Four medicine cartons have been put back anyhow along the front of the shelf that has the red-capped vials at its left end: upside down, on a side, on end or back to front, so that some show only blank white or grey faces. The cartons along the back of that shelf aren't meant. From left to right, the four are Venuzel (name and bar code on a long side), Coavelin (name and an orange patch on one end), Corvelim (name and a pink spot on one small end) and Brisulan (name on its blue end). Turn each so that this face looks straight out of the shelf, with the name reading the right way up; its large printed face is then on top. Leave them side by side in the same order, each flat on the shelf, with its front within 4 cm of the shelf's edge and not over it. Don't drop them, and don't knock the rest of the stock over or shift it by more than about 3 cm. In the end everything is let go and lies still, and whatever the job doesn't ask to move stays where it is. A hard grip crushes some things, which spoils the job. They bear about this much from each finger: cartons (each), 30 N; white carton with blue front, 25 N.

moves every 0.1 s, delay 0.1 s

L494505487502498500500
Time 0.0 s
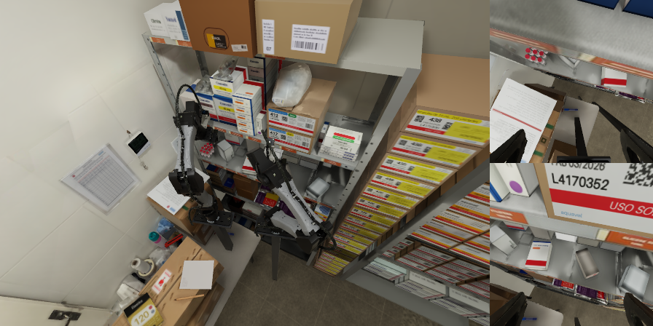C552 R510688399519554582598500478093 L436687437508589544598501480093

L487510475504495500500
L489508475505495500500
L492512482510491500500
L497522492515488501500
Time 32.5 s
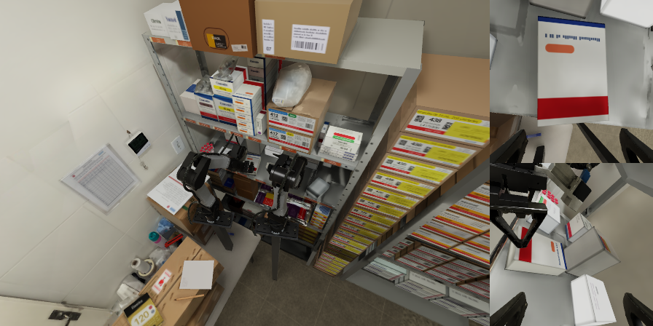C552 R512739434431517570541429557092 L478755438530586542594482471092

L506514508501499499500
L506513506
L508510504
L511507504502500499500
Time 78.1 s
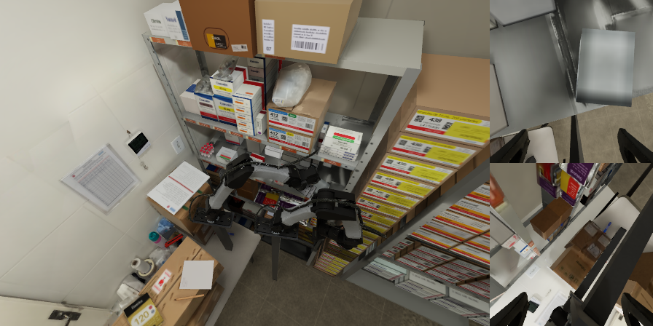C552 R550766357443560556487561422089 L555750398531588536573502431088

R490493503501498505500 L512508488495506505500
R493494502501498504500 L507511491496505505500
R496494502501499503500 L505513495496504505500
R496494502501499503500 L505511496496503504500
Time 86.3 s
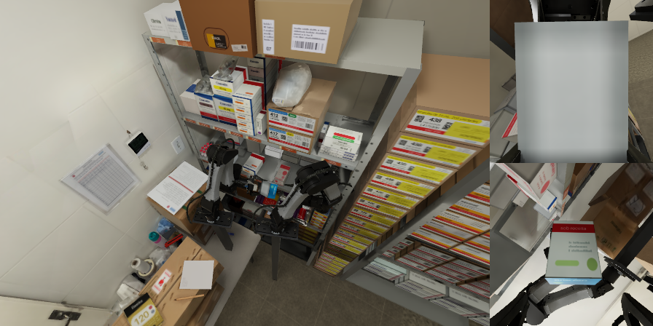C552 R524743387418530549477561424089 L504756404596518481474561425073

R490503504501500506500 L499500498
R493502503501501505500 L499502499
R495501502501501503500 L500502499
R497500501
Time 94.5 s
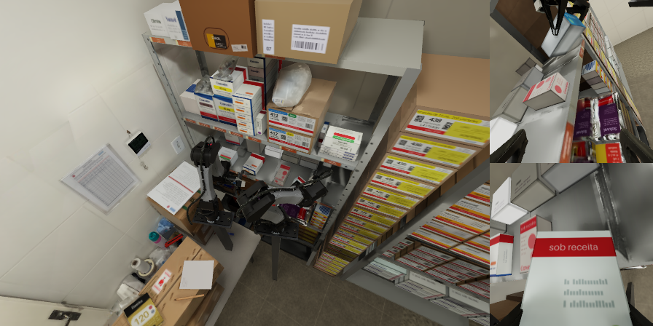C552 R546750396503569573571550450073 L488757412597519488479562424092

R553490519511499459500
R558492520507499459500
R562492520503499459500
R553486519503499465500
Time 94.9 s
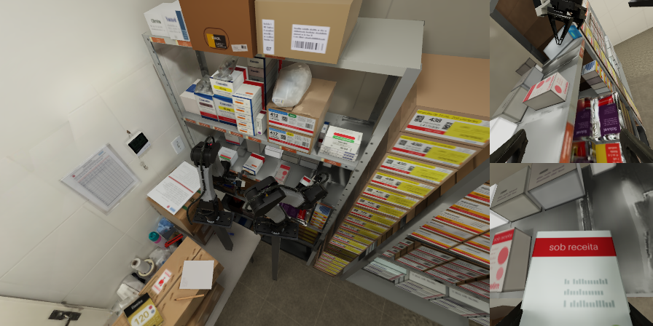C552 R556756399518564575581533452073 L488757412597519488479562424092

R552482519503499466500
R551478520504500467500
R550480520504500469500
R543476518505500472500
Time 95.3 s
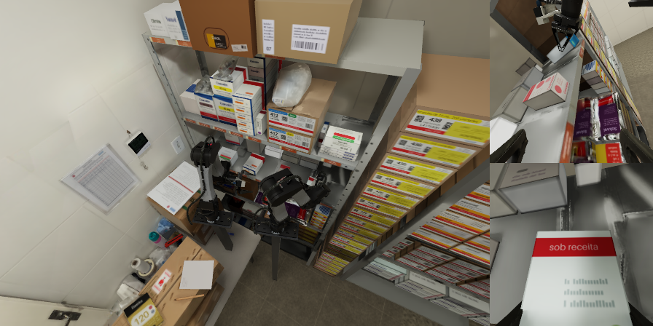C552 R566761401528564572587515453073 L488757412597519488479562424092

R534476515506500477500
R525479513506499482500
R518484511505499487500
R515487510504499489500
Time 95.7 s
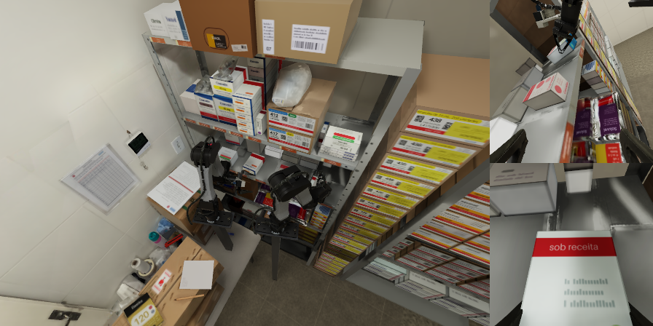C552 R571762402534562571588506453073 L488757412597519488479561424092

R514486510505500490500
R514487510505500490500
R513488509505500490500
R512488509504499491500
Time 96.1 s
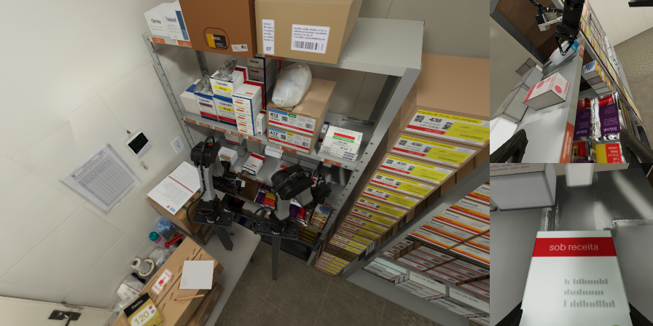C552 R571764402533563570588506453073 L488757412597519488479562424092

R512486509505499491500
R511485509505499491500
R512485509505500491500
R511485509505500492500
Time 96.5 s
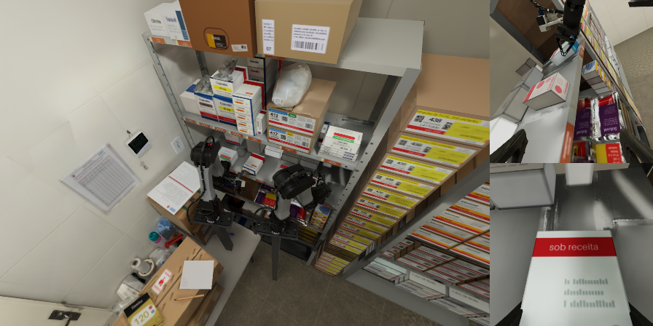C552 R571765402533563570588505453073 L488757412597519488479562424092

R511485508505500492500
R511485508505500492500
R511485508505500492500
R510486507504500492500
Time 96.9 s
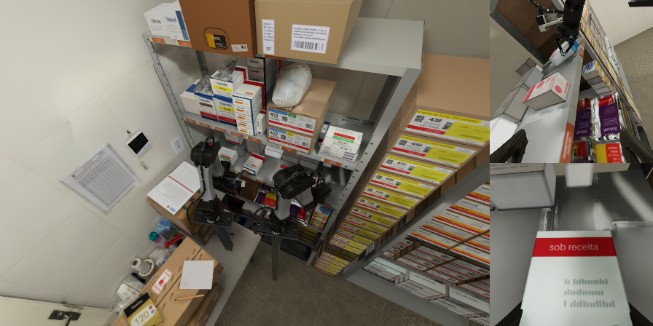C552 R571764402534562571588504453073 L488757412597519488479562424092

R509489506504500494500
R507492503503500496500
R504495502502501498500
R502497501
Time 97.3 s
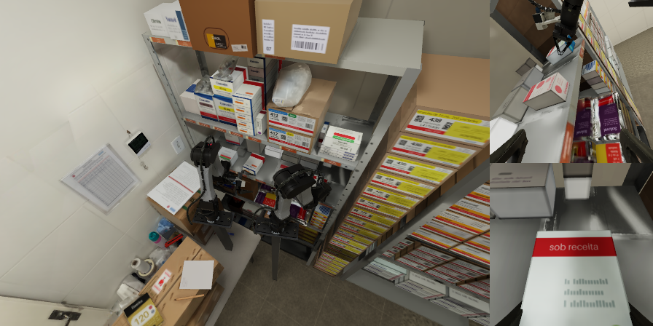C552 R573762404537558573589501454073 L488757412597519488479562424092

R501498500
hold
hold
hold
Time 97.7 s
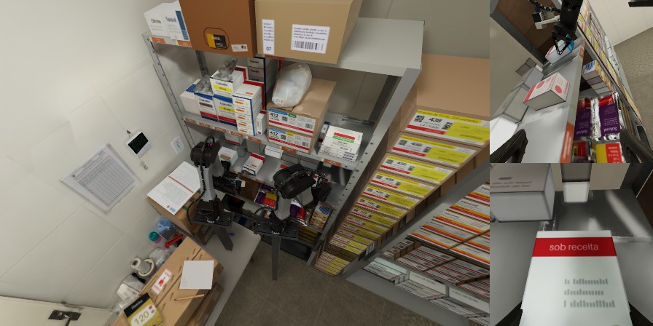C552 R574761404538557573588501453073 L488757412597519488479562424092

R500506500
R499512500500499500500
R499516500
R498517500
R499508500501499498520
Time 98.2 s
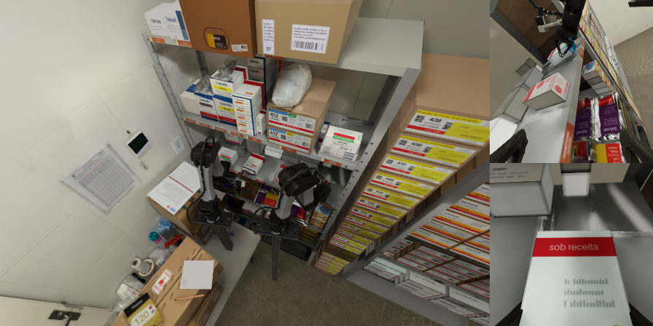C552 R574765404537558573588502453073 L488757412597519488479562424092

R499502500501499498520
R497500499500499499513
R495502498
R492500493
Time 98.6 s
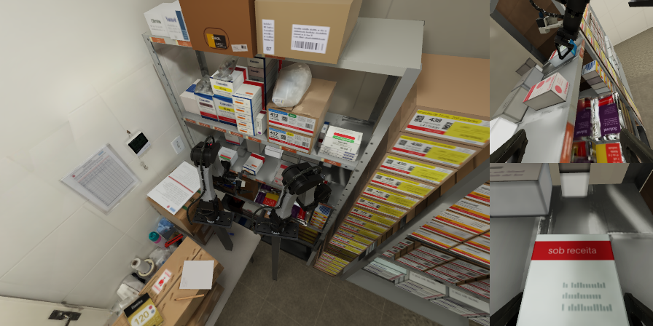C552 R575766405538556573588501453092 L488757412597519488479562424092

R490496488
R488490482
R486487479
R481488476499497502500
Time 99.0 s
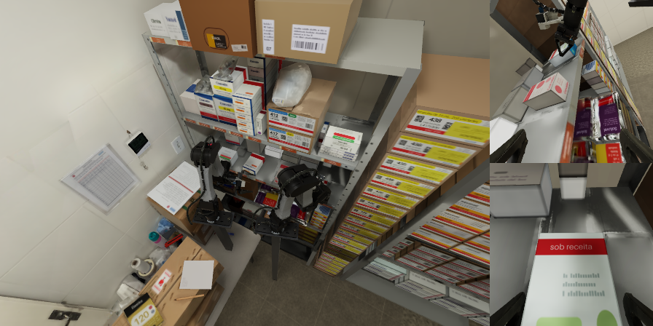C552 R574762402540555573588499452092 L488757412597519488479562424092

R476492475498496504500
R474496477498496506500
R474499480498495507500
R475497482498495508500
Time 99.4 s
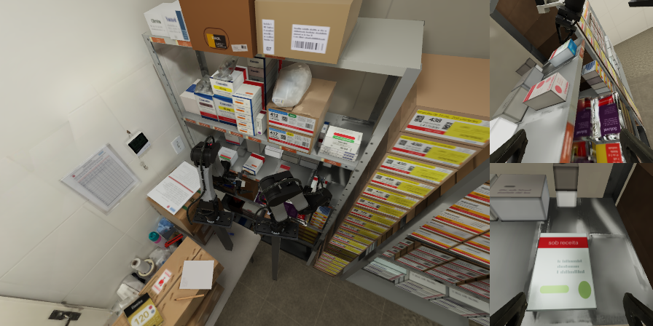C552 R573754394544552573587496451092 L488757412597519488479562424092

R476493482497496509500
R476488485498496508500
R477485488499495508500
R480494493499495508500
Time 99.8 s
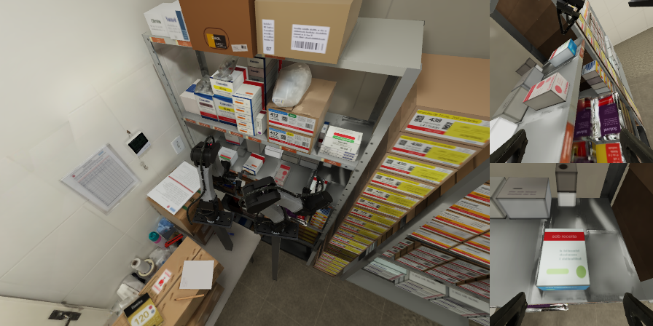C552 R569749389544553573587495451092 L488757412597519488479562424092

R482503497499496509500
R485507500499496508500
R489504500500497506500
R493501501501497503500
